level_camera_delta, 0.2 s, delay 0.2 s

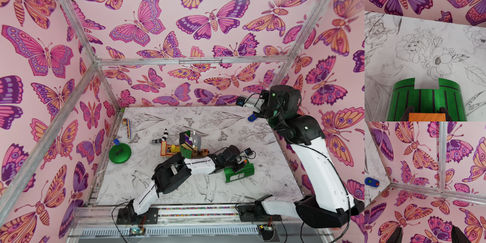R 326 431 468, 17 33 93, 8 -94 32, 51. L 336 802 353, 84 50 23, 27 1 -96, 28. Camera 888, -1 78 62, 100 1 0

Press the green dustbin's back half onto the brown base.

R500500500500500500501 L500512501499499501472
